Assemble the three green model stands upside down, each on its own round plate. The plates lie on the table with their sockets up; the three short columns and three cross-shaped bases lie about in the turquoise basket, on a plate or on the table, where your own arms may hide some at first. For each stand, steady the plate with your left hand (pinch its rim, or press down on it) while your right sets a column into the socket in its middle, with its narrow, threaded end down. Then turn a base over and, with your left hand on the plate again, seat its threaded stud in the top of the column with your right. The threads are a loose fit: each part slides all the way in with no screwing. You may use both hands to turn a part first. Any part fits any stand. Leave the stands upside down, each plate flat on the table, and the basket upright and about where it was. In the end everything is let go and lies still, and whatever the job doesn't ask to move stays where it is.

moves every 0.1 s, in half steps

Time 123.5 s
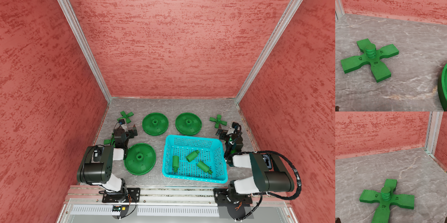C551 R598689373518517597598503481097 L430698378491533594599495512097

R499508498494500500500 L501508496494500500500
R499518496487500499500 L501516489485500500500
R498498494482498501500 L506488486482504501500
R496468493482496501500 L511448487482508501500
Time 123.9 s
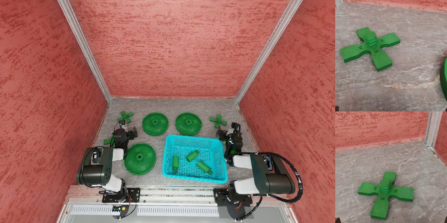C551 R598692372518522596598503481097 L430702376491540591599495512097

R460412484490468503500 L535390470493528504500
R425380475495440505500 L560368446496546507500
R404390439492422502500 L584390404492562510500
R395416411487414497500 L596416382487570512500
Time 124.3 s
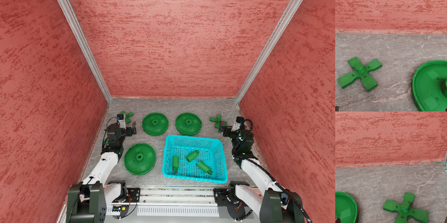C551 R590667367495516599600504504097 L438674369507533594600499492097

R389442389481414491500 L605432369483576513500
R387446382477416485500 L609432368481580515500
R388438377476422480500 L607424369485578514500
R394432369477428477500 L602420366485576512500
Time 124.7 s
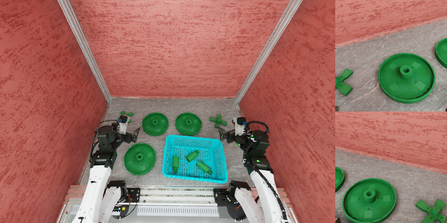C551 R576651351462520590592496540097 L452657351536535586591507459097

R400436362479432477500 L597422361486574510500
R406444354480436479500 L596420358488572508500
R404448348478436479500 L593416354488572508500
R409450349475436478500 L589418355488570509500
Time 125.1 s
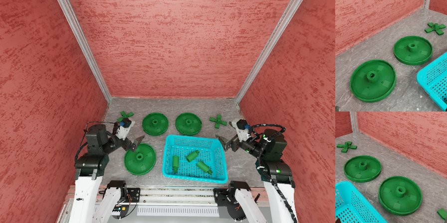C551 R565637334443527577578487562097 L463641335558537573575511435097

R413444364477434477500 L579414366490566509500
R419440385479434477500 L570418379492564508500
R438460419481448482500 L550442410493548506500
R459474443486462487500 L534460435495536504500
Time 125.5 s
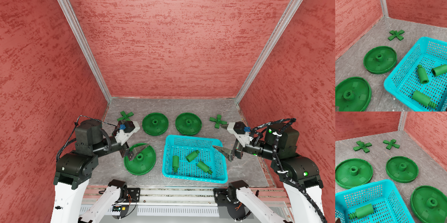C551 R550622316422537550547484587097 L475622316577539551549516414097

R484498465489482491500 L518490460494520502500
R496502476495492495500 L510498475494512502500
R499504482497494497500 L506504484496508501500
R503502489 L505500488498508499500
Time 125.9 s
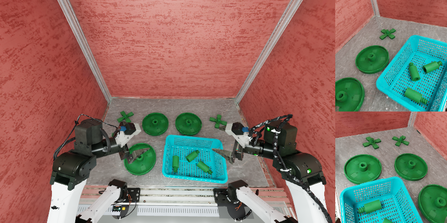C551 R548622314420541545543486589097 L476622313578541547545514412097

R501500489 L506498490499506498500
R499496490 L506496490499506498500
R500494492 L504496493
R500494494 L502496493
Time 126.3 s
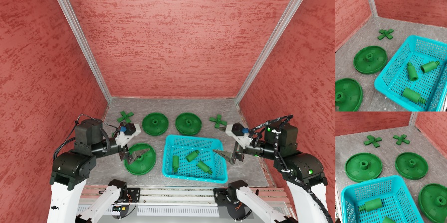C551 R549622313420542544542485590097 L476622312579541545543514411097

R499498496 L503498495
hold
hold
hold
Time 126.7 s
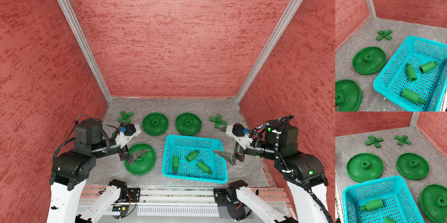C551 R549622312420541543541485590097 L477621312580541544543514411097

hold
R504514507495508495479
R510526514489514491479
R518570520476524473488
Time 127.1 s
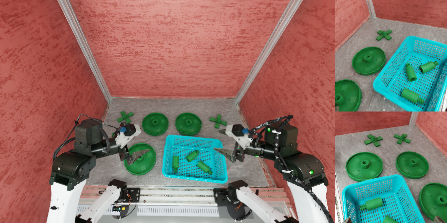C551 R549623312421543544542486589077 L477621312580541544542514410097

R523612525464530460500
R521650523450532447500
R523672525443536437500
R525672522444536430500
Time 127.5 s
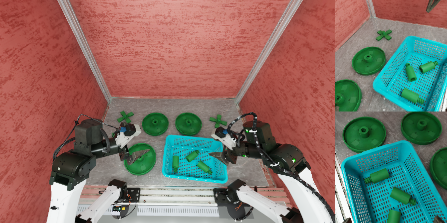C551 R548642313438570535546497589077 L477621312580541544542514410097

R531666521447538427500
R533654516451538426500
R534644509453536426500
R531628506456532431500
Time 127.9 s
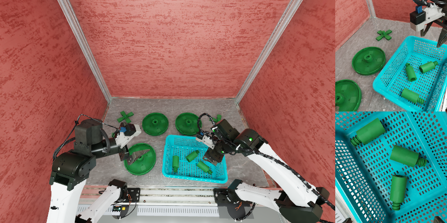C551 R548664316467593518555504583077 L477621312580541544542514410097

R530616504459528434500
R529582498472520450500
R526560495481514462500
R523532492491508475500
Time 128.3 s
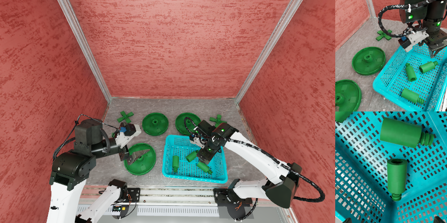C551 R549679318493600500565504576077 L477622312580541544542514410097

R522516490497504482500
R522510490498502486500
R520510490498502486500
R520510490498502486500
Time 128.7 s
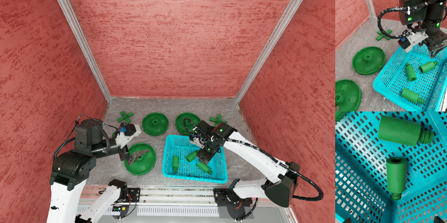C551 R549680318495600500566503575077 L477622312580541544542514410097

R520510490499500488500
R518508491497500488500
R513506494498500492500
R505502496
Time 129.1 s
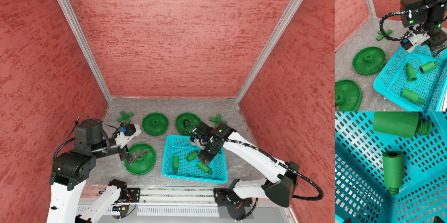C551 R551681317499600499566501575077 L477622312580541544543514411097

hold
hold
hold
hold
R490508509503500503500
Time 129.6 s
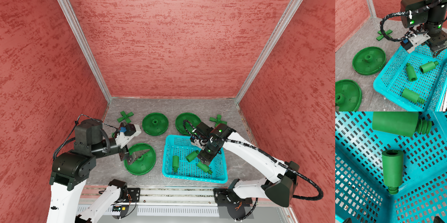C551 R552681316500600499566500575077 L477622312580541544543514411097

R482516517508498508500
R474556528511498509500
R468592534514498513500
R479624522511498509500
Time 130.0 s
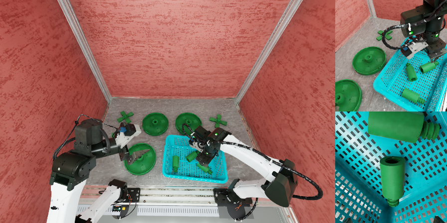C551 R552692317501600499566500575077 L477622312580541544543514411097

R487636514508496508500
R489616511508498508500
R484594517508498508500
R479564522509498510500
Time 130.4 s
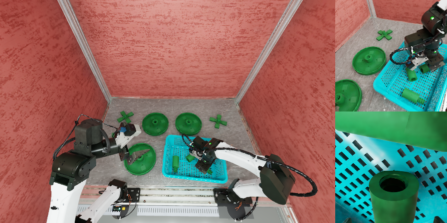C551 R554711314503600496566501575077 L477622312580541544543514411097

R479548520509498510500
R483532515507498509500
R489522511506498507500
R489512511505498505500
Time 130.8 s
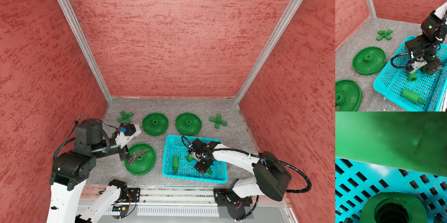C551 R554718315502600497566501575077 L477622312580541544543514411097

R490504509504498505500
R490500509
R491500507
R491500507
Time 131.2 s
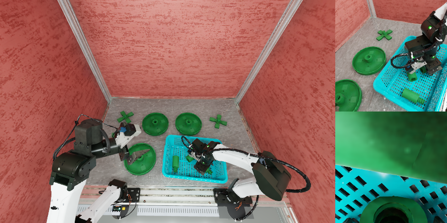C551 R553718315502600498566500575077 L477622312580541544543514411097

R493500506
R495500505
R497500503
hold
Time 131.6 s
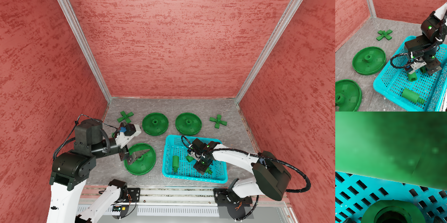C551 R553718316501600499565500576077 L477622312580541544543514411097

hold
hold
hold
R500500500500500500460
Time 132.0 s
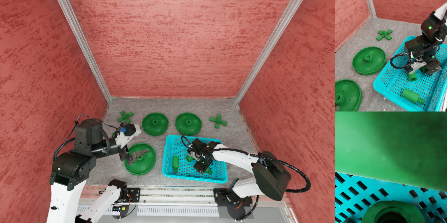C551 R553718316500600499565500576068 L477622312580541544543514411097

R500500500500500500460
R500500500500500500460
R500500500500500500461
R500500500500500500461
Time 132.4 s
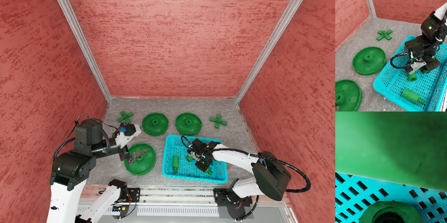C551 R553718316500600499565500576040 L477622312580541544543514411097

R500500500500500500461
R503496495498500499490 L505490511505502495500
R508492492497500497490 L512482522508504490500
R513476486494500493490 L526484557511510480500
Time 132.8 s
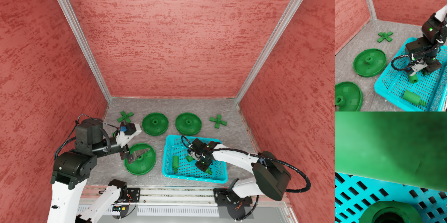C551 R553718316501600499565500576040 L478621313581538544542515410097

R518460481492500492490 L538490587513516472500
R496424499495500504490 L542524621509518466500
R465394524501500520490 L540548638507522465500
R438368563509502539490 L531562645510522468500
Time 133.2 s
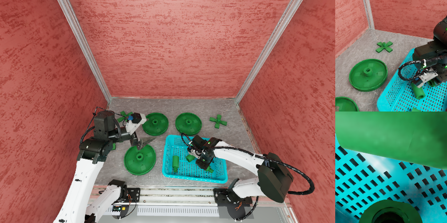C551 R552711316501600497565502576040 L482629329587530540539507408097

R428360584509506549490 L528558646517522472500
R429356598513504555490 L529552643525522477500
R427356603516498558490 L533554642526520482500
R424360610520488565490 L536552639532518487500
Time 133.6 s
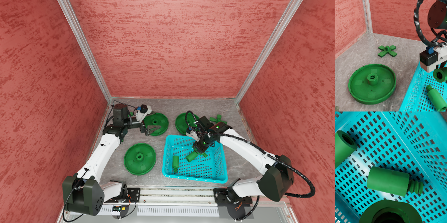C551 R542689333475597508567511574040 L487647354592522532533501406097

R423362619525482570490 L540560638533516491500
R419370634534470578490 L544576631532514495460
R412374649546460585490 L551580625535512499460
R424404662554450585490 L561590608537510506460
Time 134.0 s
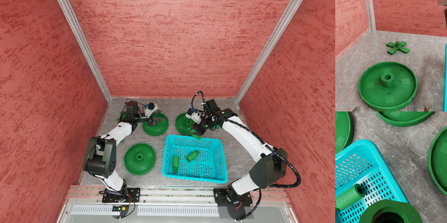C551 R533672357441579517554523581040 L494668378594519528527505404053

R436424669562446583490 L566606596539508512460
R462464670564446574490 L572632572535506530460
R481488665568448566490 L575652554533504545475
R502516645563456557490 L584640520534510557491
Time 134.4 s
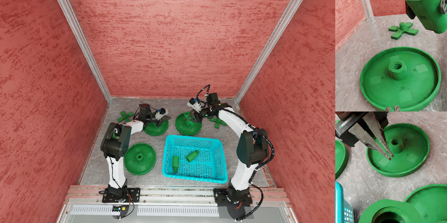C551 R531677384417553517531519593040 L507690387592529525520520404003

R517534624557464549490 L590626494534514563500
R515532583545474535490 L575598486531516552500
R507524554534482526490 L557582489525512539500
R496504524526486518490 L525576501513506525500
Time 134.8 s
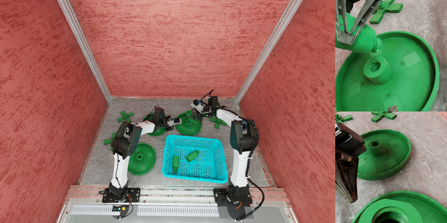C551 R535690397410540517522509597040 L521703382587545522504537407001

R492496510519488516490 L505574511504500515500
R488496503513490511490 L498558515501498510500
R487502499507492509490 L499544513
R487506499504494507490 L502528514
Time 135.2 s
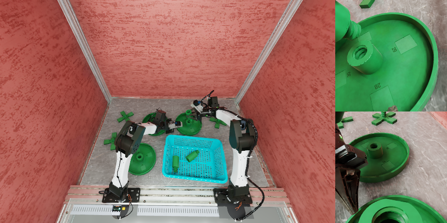C551 R534690398409537517520504598040 L521711383584549522504536407001

R489506499504494507490 L502524514
R491508498502496508490 L501528510
R492510500502496508490 L498532509
R491508498502496508490 L497534505
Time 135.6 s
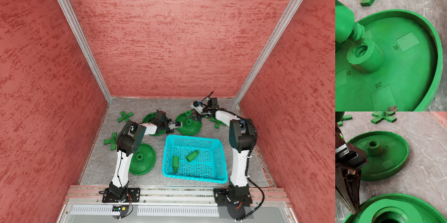C551 R534693398409537517520503598040 L521712384584549523504537407001

R490506501500494506490 L496540501499502502500
R489502499500494506490 L494536500
R489498499500494506490 L493532498
R489490499502496508490 L493530496
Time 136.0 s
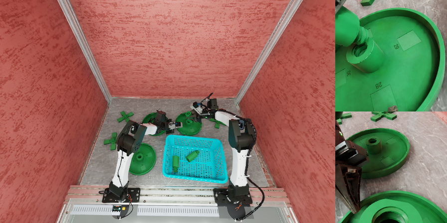C551 R534695398409537517520504598040 L522713384584548524504538408001

R489486499502496508490 L495530495
R489488499502494508490 L495530495
R491488498502494506490 L495530495
R491488498502496506490 L495530495495502504500
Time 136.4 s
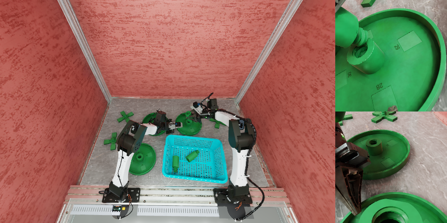C551 R534694398408536517519504598040 L522713384585547524504540408001

R492490500502496506490 L494530493493502504500
R494492502 L493530491491500507500
R496494501 L493528491491500507500
R499496502 L493528491489498507500
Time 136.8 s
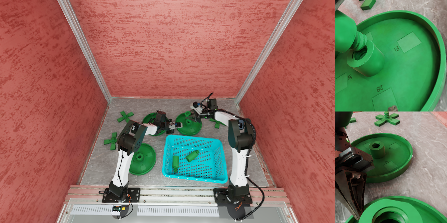C551 R533694397407533515518505598040 L522713384586546523502541409001

R501496504 L492528492489498507500
R501498504 L492528492489498507500
L492528492489498507500
L492528492489498507500
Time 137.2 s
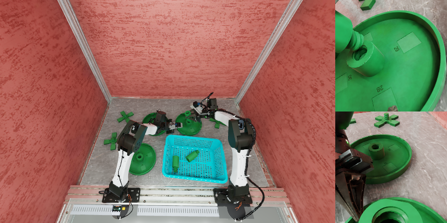C551 R533693398407533515517504598040 L522713384586546523502542409001

L492528492489496507500
L492528492489496507500
L492528492489496507500
L492528492489496507500
R497504497496500499490 L492528492489496507500
R496508493494500500490 L492528492489496507500
R493512489489502499490 L490528492489496507500
R492508494496500499490 L490528492489496507500
R494506500502500499490 L492528492489496507500
R500510500 L492528492489496507500
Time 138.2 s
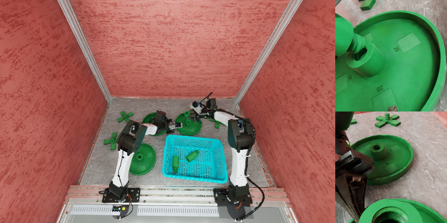C551 R532693398407533515517505598040 L522713384586546523502542409001

R504516501 L492528492489496507500
R505522496498502501490 L490528492489496507500
R505526495 L492528492489496507500
R502528491494502500490 L492528492489496507500
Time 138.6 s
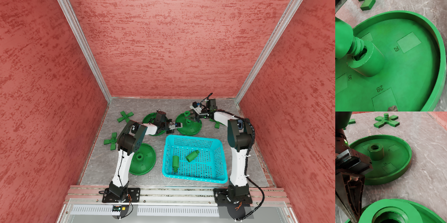C551 R532694398407532515517503598040 L522713384586546523502542409001

R497528490494500500490 L492528492489496507500
R497526490494500500490 L490528492489496507500
R497526490494500502490 L490528492489496507500
R495522491 L490528492489496507500
